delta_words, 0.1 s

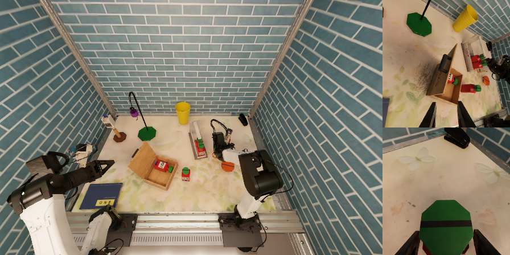R 237 734 487, 44 57 69, 85 -2 -53, 68. L -345 531 241, 42 57 71, 81 -58 -1, 26. Camera 801, 1 77 64, 100 -1 0

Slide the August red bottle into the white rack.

R right 4 down 7 away 9 ccw 1 tipleft 1 L right 0 tipaway 0 close 1
